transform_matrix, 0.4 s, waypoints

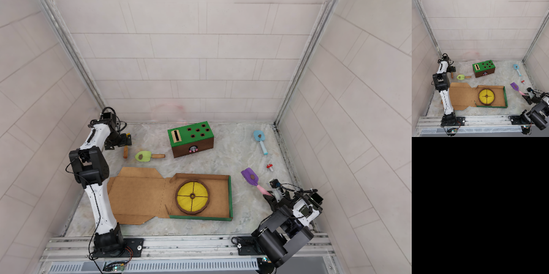R 193 -361 86, 67 43 -60, -55 84 -1, 25. L 501 417 72, 24 7 -97, -25 97 1, 92. Camera -122 -58 893, 64 -2 -77, -2 -100 1
right matrix: -0.496 -0.549 0.673 0.193 -0.338 0.836 0.433 -0.361 -0.800 -0.013 -0.600 0.086; gripper: 0.025
left matrix: -0.938 -0.255 0.236 0.501 -0.245 0.967 0.071 0.417 -0.246 0.009 -0.969 0.072; gripper: 0.092

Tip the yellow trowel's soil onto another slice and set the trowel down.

right matrix: -0.354 -0.800 0.484 0.214 -0.456 0.600 0.657 -0.291 -0.817 0.012 -0.577 0.096; gripper: 0.000
left matrix: -0.936 -0.255 0.242 0.502 -0.246 0.967 0.070 0.417 -0.251 0.006 -0.968 0.072
